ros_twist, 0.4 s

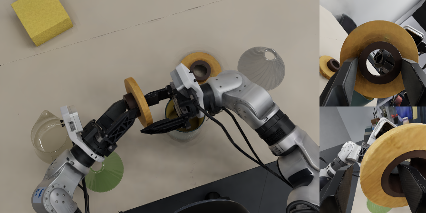R 287 38 186, -10 99 5, 94 11 -33, 51. L 317 59 176, 51 -83 21, -63 -19 76, 48. Camera 102 50 925, 26 -6 -96, -23 -97 0

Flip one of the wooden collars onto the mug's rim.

right_twist: {linear: {x: 0.000, y: 0.000, z: 0.001}, angular: {x: 0.00, y: 0.00, z: 0.00}}
right_gripper: {position: 0.052}
left_twist: {linear: {x: 0.000, y: 0.000, z: 0.000}, angular: {x: 0.00, y: 0.00, z: 0.00}}
left_gripper: {position: 0.004}
